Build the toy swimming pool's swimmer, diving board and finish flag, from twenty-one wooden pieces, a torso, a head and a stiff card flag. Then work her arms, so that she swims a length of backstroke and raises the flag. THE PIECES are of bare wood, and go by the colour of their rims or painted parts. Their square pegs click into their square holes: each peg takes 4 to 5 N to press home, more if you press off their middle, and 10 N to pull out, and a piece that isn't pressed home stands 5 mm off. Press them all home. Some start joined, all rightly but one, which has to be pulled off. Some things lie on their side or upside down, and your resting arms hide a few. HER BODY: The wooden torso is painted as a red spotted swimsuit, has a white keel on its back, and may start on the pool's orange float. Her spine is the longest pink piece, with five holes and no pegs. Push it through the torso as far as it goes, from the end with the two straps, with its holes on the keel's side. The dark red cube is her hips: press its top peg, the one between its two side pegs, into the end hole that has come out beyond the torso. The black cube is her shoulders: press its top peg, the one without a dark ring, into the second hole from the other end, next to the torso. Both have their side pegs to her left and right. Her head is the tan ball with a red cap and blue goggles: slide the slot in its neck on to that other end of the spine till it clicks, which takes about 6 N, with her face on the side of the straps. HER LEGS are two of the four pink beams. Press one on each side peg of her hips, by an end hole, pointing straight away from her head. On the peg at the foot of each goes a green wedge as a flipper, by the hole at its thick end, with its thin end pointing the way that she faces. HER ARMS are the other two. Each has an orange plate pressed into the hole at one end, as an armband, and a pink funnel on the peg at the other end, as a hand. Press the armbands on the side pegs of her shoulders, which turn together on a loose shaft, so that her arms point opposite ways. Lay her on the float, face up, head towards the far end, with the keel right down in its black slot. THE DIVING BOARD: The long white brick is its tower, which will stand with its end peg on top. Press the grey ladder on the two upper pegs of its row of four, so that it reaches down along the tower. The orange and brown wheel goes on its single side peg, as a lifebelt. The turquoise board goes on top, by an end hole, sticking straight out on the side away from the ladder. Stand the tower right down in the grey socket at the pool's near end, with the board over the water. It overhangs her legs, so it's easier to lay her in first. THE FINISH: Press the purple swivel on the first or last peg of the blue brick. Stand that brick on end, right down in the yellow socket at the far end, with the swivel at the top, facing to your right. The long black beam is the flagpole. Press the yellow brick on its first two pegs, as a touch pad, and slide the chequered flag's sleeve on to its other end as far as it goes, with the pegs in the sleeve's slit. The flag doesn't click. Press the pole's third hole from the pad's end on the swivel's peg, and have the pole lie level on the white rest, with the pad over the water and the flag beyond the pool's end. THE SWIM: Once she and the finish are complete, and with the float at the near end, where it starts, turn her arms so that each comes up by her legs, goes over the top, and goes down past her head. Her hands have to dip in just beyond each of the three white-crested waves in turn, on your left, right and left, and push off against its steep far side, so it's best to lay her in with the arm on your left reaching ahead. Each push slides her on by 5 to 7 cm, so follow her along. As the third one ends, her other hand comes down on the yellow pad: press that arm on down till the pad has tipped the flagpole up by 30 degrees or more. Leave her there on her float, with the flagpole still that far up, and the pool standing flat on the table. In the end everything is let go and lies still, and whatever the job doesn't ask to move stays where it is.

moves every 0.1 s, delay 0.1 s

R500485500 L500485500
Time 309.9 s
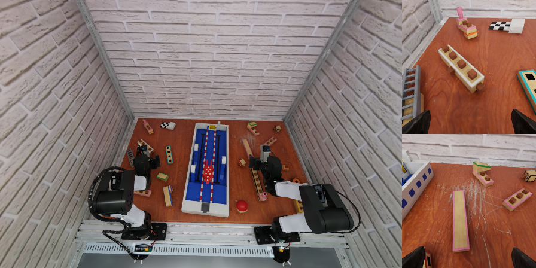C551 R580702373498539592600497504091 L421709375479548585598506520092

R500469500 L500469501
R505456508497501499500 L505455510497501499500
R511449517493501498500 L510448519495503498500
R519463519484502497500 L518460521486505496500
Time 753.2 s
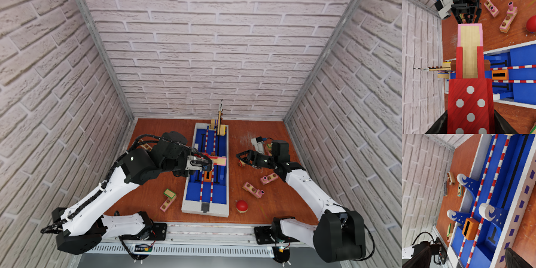C551 R546679355424549543559580511077 L496640329556567549493563423046

R522544516454528490500
R523544515455528489500
R522544512455529487500
R521544511456528486500
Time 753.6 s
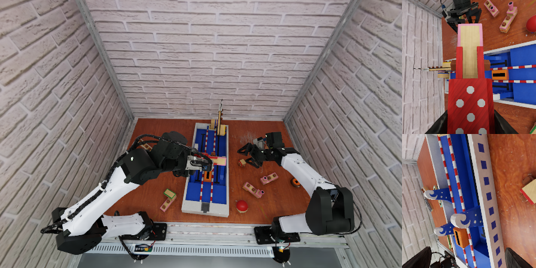C551 R552689363440572535562569464077 L496640329556567549493563423046

R521544509457528483500
R523544507457528482500
R523542504459527481500
R523540500461525480500
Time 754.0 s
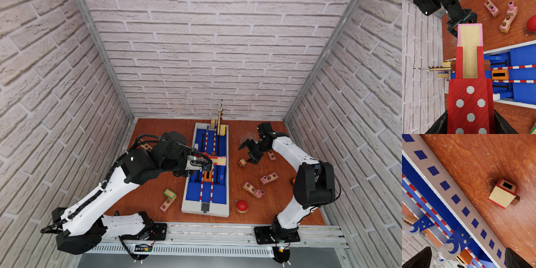C551 R556698371457589517556541428077 L496640329556567549493563423046

R520536495467521482500
R517532491472517484500
R514527487478512488500
R511523487483509490500
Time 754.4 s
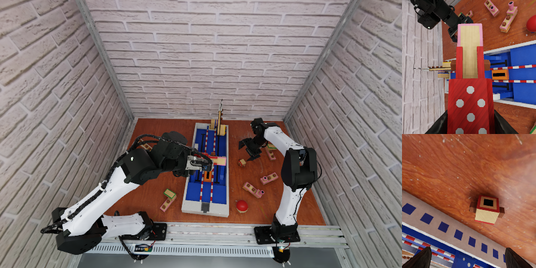C551 R559705374470595501546516412077 L496640329556567549493563423046

R509522487487506493500
R506522489489504494500
R505523490491503495500
R504523491492502496500
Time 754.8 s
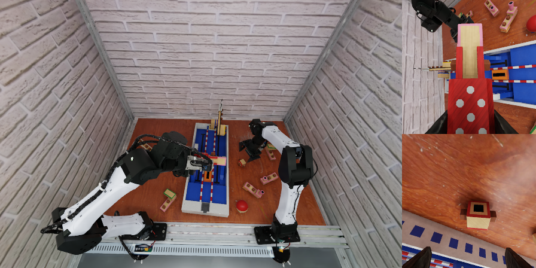C551 R560708372473596496543508410077 L496640329556567549493563423046

R504522491494502496500
R504522492494502497500
R504522491494502497500
R504520491494501497500
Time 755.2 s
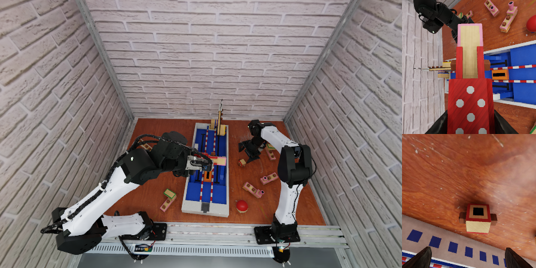C551 R560709373473596497542509410077 L496640329556567549493563423046

R504519490493501497500
R505519490493501497500
R505519490493501497500
R505519490493501497500
R505518490493501497500
R505519490493501497500
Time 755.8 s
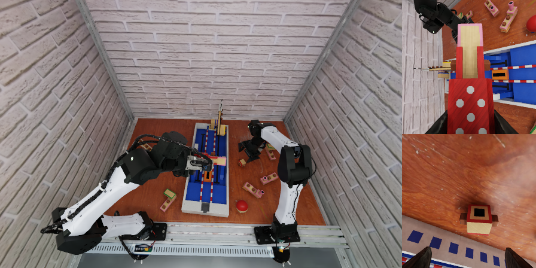C551 R560710373474596496542508410077 L496640329556567549493563423046

R504516490494501497500
R504513491495501497500
R504511492496501497500
R504510493496501498500
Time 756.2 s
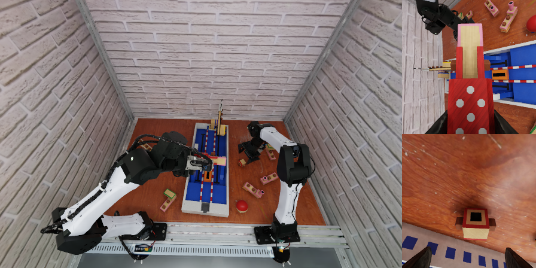C551 R560712372474596495542506409077 L496640329556567549493563423046

R503510493496501498500
R503510493496501498500
R503510493496501498500
R503509494496501498500
R503509493496501498500
R503509494496501498500
R503510493496501498500
R503509493496501498500
R503510493496501498500
R503510493496501498500
R503509493496501498500
R503510493496501498500
R503510493496500498500
R503509493496500498500
R503510493496500498500
R503510493496500498500
R503509493496500498500
R503509493496501498500
R503510493496500498500
R503510493496500498500
R503509494496500498500
R503510493496500498500
R503510493496500498500
R503509493496500498500
R503509493496500498500
R503509493496500498500
R503509493496500498500
R503510493496500498500
R503509494496500498500
R502508494497500499500
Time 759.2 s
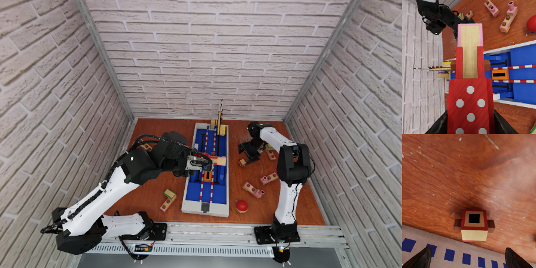C551 R561713371475597493542504409077 L496640329556567549493563423046

R502505495
R502504496
R501503497
R501502498
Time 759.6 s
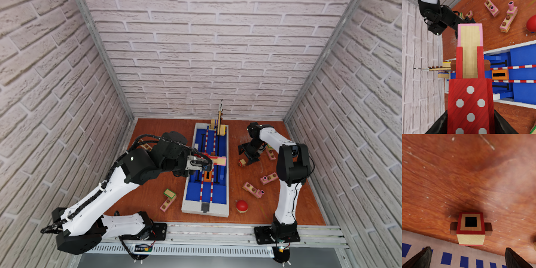C551 R561714371475597492542503409077 L496640329556567549493563423046

R501502498
R500509497
R498514496
R497518496
R497514498
R498513500
R499512500
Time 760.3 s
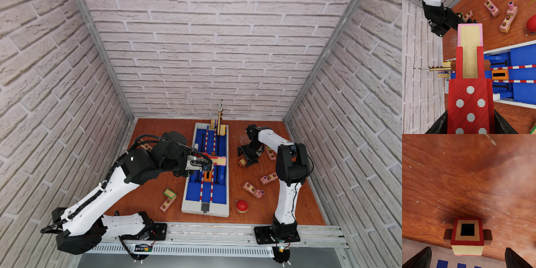C551 R560718370476597492542503410077 L496640329556567549493563423046

R499513499
R499514499
R499514499
R499512499
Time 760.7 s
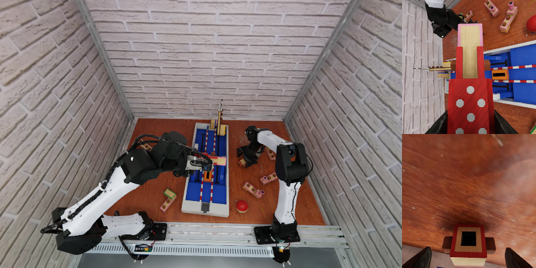C551 R559720370476597492542503409077 L496640329556567549493563423046

R500509499
R500506499
R500505498
R501505498
